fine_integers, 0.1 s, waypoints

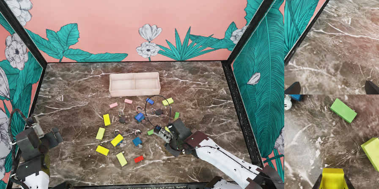R 212 -135 47, 22 26 -94, 82 -57 3, 28. L 247 411 138, 68 30 -67, 41 -91 0, 91. Camera -10 3 920, 49 -2 -87, -3 -100 0
21180,-13468,4680,-26291,-13803,-4778,2782,24655,41119,13835,-26626,-5626,-11858,9060

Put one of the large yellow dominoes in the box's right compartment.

23621,-12975,10951,-26403,-13987,-3894,1598,24593,41178,13809,-26637,-5544,-11909,9060
